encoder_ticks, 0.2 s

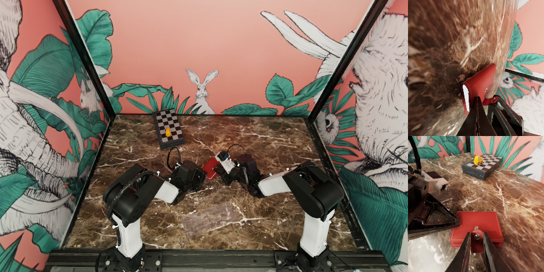R joints 34 110 44 37 -16 -9, 367 -8 50, 55 68 -48, 78 -62 1, 21. L joints -34 106 37 36 4 -91, 353 50 31, 65 -52 -56, 48 -29 83, 0. Camera -124 67 878, 64 -1 -77, 0 -100 2
2434,3304,2548,2465,1867,1940,21,1662,3254,2463,2455,2093,1011,0

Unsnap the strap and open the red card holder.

2419,3366,2483,2695,1824,1972,15,1663,3263,2463,2432,2079,1013,0
